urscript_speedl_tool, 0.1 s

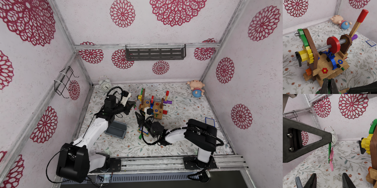R -27 693 416, -59 -5 81, 75 33 57, 34. L -59 653 465, 75 34 57, 65 -20 -74, 4. Camera 891, -1 77 64, 100 1 0

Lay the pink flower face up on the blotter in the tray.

speedl(in_tool([0.000, 0.000, 0.000, 0.00, 0.00, 0.00]), a=5) # right
rq_move(171) # right
speedl(in_tool([0.000, 0.000, 0.000, 0.00, 0.00, 0.00]), a=5) # left
rq_move(255) # left
